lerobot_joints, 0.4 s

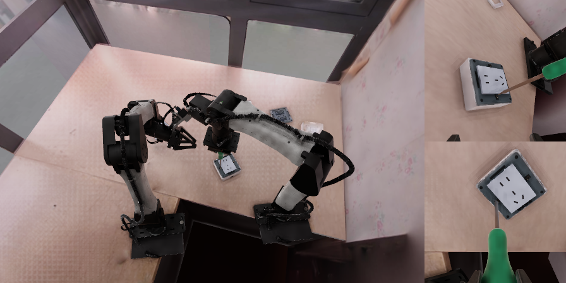R joints 48 91 90 -88 0 69, 185 -24 195, 1 1 -100, -35 -94 -2, 25. L joints -2 114 74 -85 64 84, 264 72 127, -28 -89 -36, -75 -3 66, 50. Camera -142 23 865, 48 -3 -88, -10 -99 -2
{"right_j1.pos": 48.3, "right_j2.pos": 91.4, "right_j3.pos": 89.9, "right_j4.pos": -87.6, "right_j5.pos": 0.2, "right_j6.pos": 69.1, "right_grip.pos": 27, "left_j1.pos": -1.5, "left_j2.pos": 114.3, "left_j3.pos": 74.1, "left_j4.pos": -85.4, "left_j5.pos": 63.8, "left_j6.pos": 83.5, "left_grip.pos": 53}

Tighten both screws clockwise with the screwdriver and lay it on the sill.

{"right_j1.pos": 50.4, "right_j2.pos": 91.9, "right_j3.pos": 91.0, "right_j4.pos": -88.8, "right_j5.pos": 0.4, "right_j6.pos": 53.6, "right_grip.pos": 0, "left_j1.pos": -1.5, "left_j2.pos": 114.3, "left_j3.pos": 74.1, "left_j4.pos": -85.4, "left_j5.pos": 63.8, "left_j6.pos": 83.5, "left_grip.pos": 53}
